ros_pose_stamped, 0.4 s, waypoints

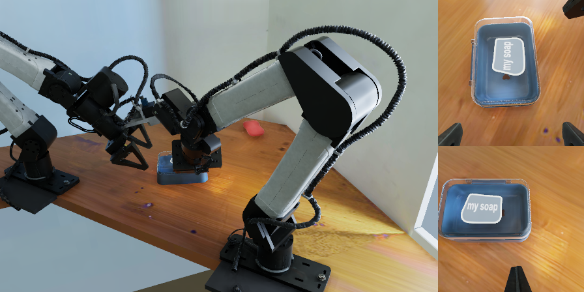R 134 -68 76, 56 35 -75, 54 -84 1, 0. L 129 77 67, 34 -57 -75, -86 -51 -1, 94. Camera -513 -475 571, 76 41 -50, 47 -88 -1
right_pose: {position: {x: 0.1341, y: -0.0678, z: 0.0759}, orientation: {x: -0.898, y: -0.266, z: -0.338, w: 0.093}}
right_gripper: {position: 0.0000}
left_pose: {position: {x: 0.1292, y: 0.0770, z: 0.0669}, orientation: {x: 0.811, y: -0.463, z: 0.312, w: 0.174}}
left_gripper: {position: 0.0940}

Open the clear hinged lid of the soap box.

right_pose: {position: {x: 0.1333, y: -0.0684, z: 0.0761}, orientation: {x: -0.899, y: -0.265, z: -0.336, w: 0.091}}
left_pose: {position: {x: 0.1447, y: 0.0587, z: 0.0504}, orientation: {x: 0.812, y: -0.446, z: 0.331, w: 0.179}}
